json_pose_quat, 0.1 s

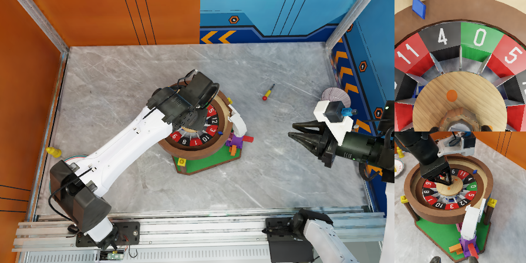R 221 -215 336, 48 75 -45, 84 -54 -2, 20. L 333 29 180, 36 -11 -93, -31 -95 -1, 31. Camera 33 21 837, 36 -1 -93, -3 -100 0
{"right": {"position": [0.221, -0.215, 0.336], "rotation": [0.258, -0.750, -0.403, -0.456], "gripper": 0.020}, "left": {"position": [0.333, 0.029, 0.180], "rotation": [0.025, 0.969, -0.154, 0.191], "gripper": 0.031}}

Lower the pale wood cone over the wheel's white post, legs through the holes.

{"right": {"rotation": [0.259, -0.751, -0.403, -0.455]}, "left": {"position": [0.334, 0.030, 0.172], "rotation": [0.028, 0.970, -0.153, 0.187], "gripper": 0.026}}
